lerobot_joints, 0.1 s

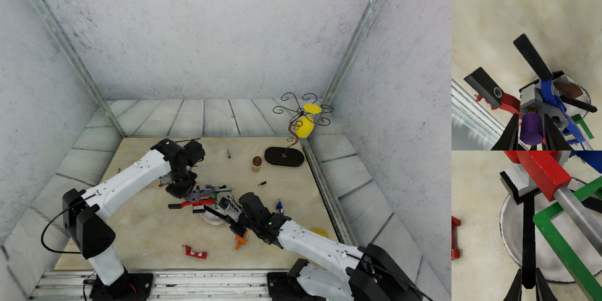R joints 41 69 29 -7 -14 -14, 206 -66 84, 33 62 -71, 88 -47 0, 15. L joints -38 106 101 -86 0 -100, 267 95 173, 0 1 -100, 88 -47 -1, 24. Camera -55 -55 792, 66 -1 -75, -1 -100 0
{"right_j1.pos": 41.5, "right_j2.pos": 68.8, "right_j3.pos": 28.6, "right_j4.pos": -6.7, "right_j5.pos": -14.4, "right_j6.pos": -14.4, "right_grip.pos": 15, "left_j1.pos": -37.9, "left_j2.pos": 106.3, "left_j3.pos": 101.3, "left_j4.pos": -85.8, "left_j5.pos": -0.3, "left_j6.pos": -100.4, "left_grip.pos": 24}

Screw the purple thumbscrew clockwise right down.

{"right_j1.pos": 41.5, "right_j2.pos": 68.8, "right_j3.pos": 28.6, "right_j4.pos": -6.7, "right_j5.pos": -14.4, "right_j6.pos": -14.4, "right_grip.pos": 0, "left_j1.pos": -38.0, "left_j2.pos": 106.3, "left_j3.pos": 101.5, "left_j4.pos": -85.3, "left_j5.pos": -0.1, "left_j6.pos": -111.1, "left_grip.pos": 13}
